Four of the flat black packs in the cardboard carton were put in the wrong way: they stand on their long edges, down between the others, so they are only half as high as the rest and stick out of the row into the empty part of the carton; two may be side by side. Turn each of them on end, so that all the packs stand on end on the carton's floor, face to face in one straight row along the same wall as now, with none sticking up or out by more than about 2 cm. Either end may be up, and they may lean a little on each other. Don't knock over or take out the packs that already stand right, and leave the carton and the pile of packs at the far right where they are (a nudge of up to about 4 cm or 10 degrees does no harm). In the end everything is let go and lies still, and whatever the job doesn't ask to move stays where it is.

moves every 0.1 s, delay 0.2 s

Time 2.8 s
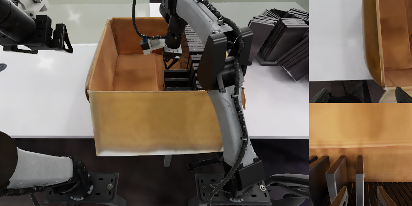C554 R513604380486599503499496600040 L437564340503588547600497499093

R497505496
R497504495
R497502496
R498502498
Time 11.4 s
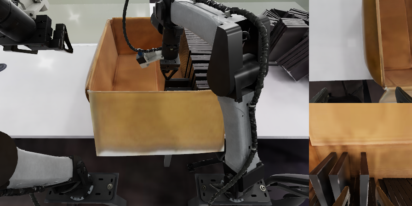C554 R512605365498600502499498600037 L437564340503588547600497499093

hold
hold
hold
R501507501501501498500
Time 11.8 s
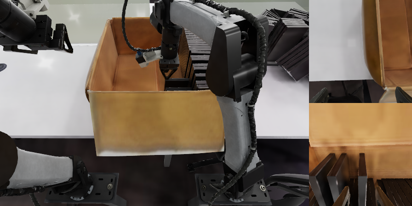C554 R512605365498600502499498600037 L437564340503588547600497499093

R501515503502501495500
R502526503502501491495
R502533502501500489495
R502533500499500489494
R503529499498500491494
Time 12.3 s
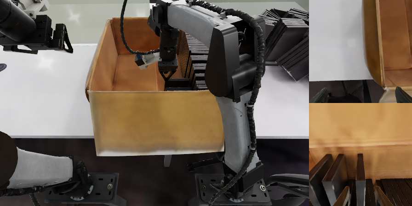C554 R511608366502600504499496600035 L437564340503588547600497499093

R503518499499501494494
R504509498499501497494
R504505498500501498494
R503504497499500499494
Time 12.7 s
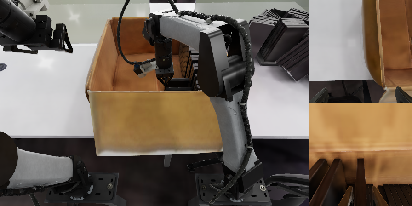C554 R510615366510599504498497600027 L437564340503588547600497499093

R503504497499500499494
R503503497499500499494
R503502497499500499494
R502501498500500499494
